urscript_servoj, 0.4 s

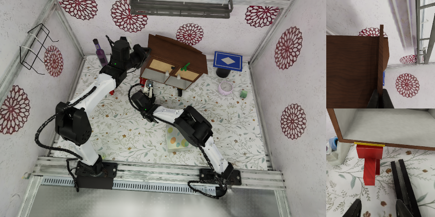R joints 53 132 87 9 37 44, 427 105 70, 89 17 -43, 3 -95 -31, 44. L joints -19 103 88 -1 14 -68, 507 75 311, 79 -55 -26, 1 -40 92, 6. Camera -122 -21 935, 46 1 -89, 5 -100 1
servoj([0.9249, 2.3009, 1.5166, 0.1585, 0.6486, 0.7641]) # right
rq_move(135) # right
servoj([-0.3389, 1.8028, 1.5429, -0.0176, 0.2483, -1.1802]) # left
rq_move(239) # left

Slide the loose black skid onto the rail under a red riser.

servoj([1.0228, 2.1952, 1.3656, -0.1030, 0.7517, 0.7469]) # right
rq_move(255) # left
